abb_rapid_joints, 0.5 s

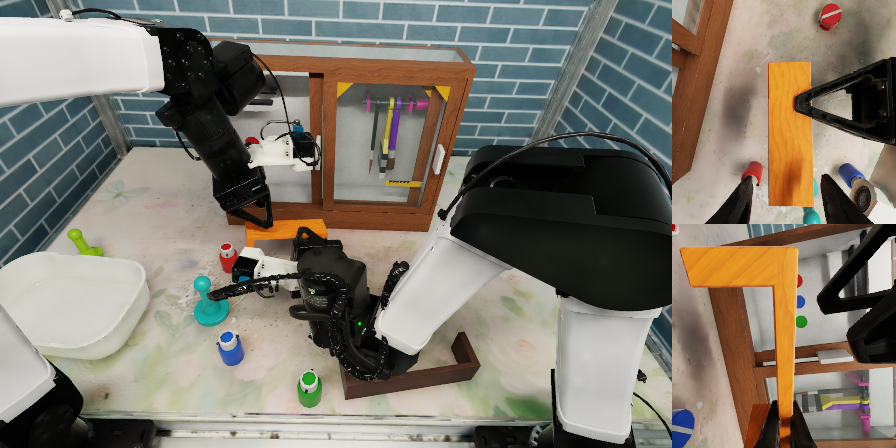R joints 67 113 37 69 51 -75, 279 31 130, 96 28 -8, 12 -13 98, 8. L joints -29 96 85 -65 16 41, 284 93 175, 6 -34 -94, -95 -29 5, 51. Camera -118 -12 522, 74 -2 -68, 1 -100 3
T_ROB_R: MoveAbsJ [67.5,112.8,36.9,68.6,51.2,-74.9], vmax, fine, tool0;
T_ROB_R: g_MoveTo 7.8;
T_ROB_L: MoveAbsJ [-29.1,96.3,84.7,-65.1,15.7,41.1], vmax, fine, tool0;
T_ROB_L: g_MoveTo 51.4;

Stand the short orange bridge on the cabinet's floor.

T_ROB_R: MoveAbsJ [67.3,112.4,37.8,67.4,51.4,-75.1], vmax, fine, tool0;
T_ROB_R: g_MoveTo 0.0;
T_ROB_L: MoveAbsJ [-26.0,87.2,89.3,-79.8,16.7,44.4], vmax, fine, tool0;
T_ROB_L: g_MoveTo 51.5;
